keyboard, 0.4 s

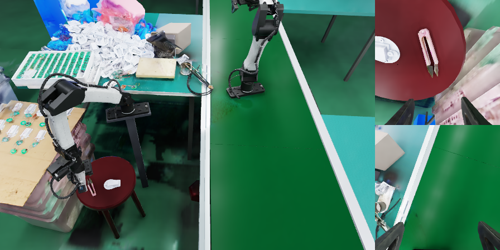R 288 556 1281, -15 88 46, 96 1 28, 94. L -479 1048 589, -8 99 11, -93 -4 -37, 59. Camera 867, 1 75 66, 100 -2 0

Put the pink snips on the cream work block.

L> d2 f13 s8 q4
